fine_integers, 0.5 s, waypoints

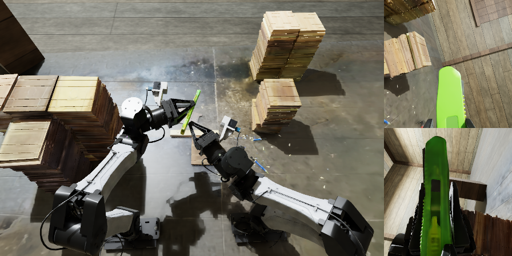R 255 -4 296, 81 57 16, 19 1 -98, 0. L 315 -2 319, 36 -93 2, -27 -8 96, 30. Camera -117 9 875, 53 -2 -85, -5 -100 -1
25546,-355,29632,-13336,6060,-8704,0,31533,-202,31924,15733,627,5145,3023

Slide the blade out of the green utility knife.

25508,609,30990,-12900,5936,-8715,0,31057,-662,31677,15762,510,4876,0
